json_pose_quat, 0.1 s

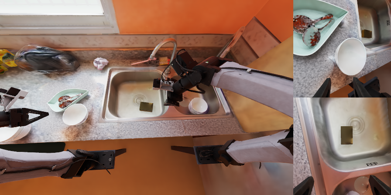R 285 -64 292, 6 38 -92, 99 -17 0, 91. L 197 504 318, 38 -51 -78, -14 -86 49, 38. Camera 62 56 741, 44 -4 -90, -4 -100 2
{"right": {"position": [0.285, -0.064, 0.292], "rotation": [0.125, -0.750, -0.633, -0.149], "gripper": 0.091}, "left": {"position": [0.197, 0.504, 0.318], "rotation": [0.265, 0.942, -0.016, 0.204], "gripper": 0.038}}

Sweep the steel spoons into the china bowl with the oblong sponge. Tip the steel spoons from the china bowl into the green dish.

{"done": true}
